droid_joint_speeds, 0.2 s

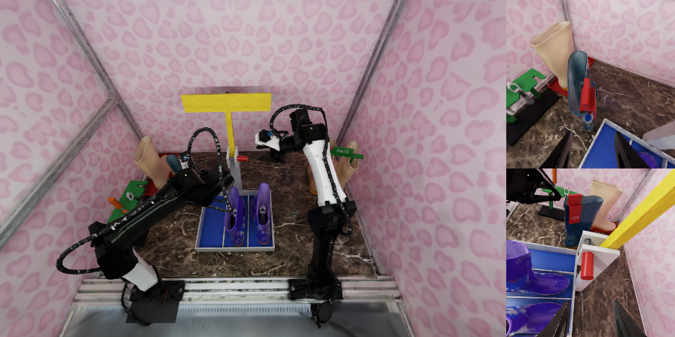R joints 10 114 136 -80 -53 -72, 400 -101 350, 16 85 -50, 96 -2 28, 46. L joints -51 95 103 -83 -62 -72, 316 152 320, 75 47 -47, 51 -86 -4, 41. Camera -112 -82 889, 63 1 -78, -1 -100 -2

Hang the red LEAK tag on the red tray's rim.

[0.00, -0.01, -0.01, 0.00, -0.02, 0.00, 0.50, 0.00, -0.02, -0.05, 0.07, -0.01, 0.06, 0.57]
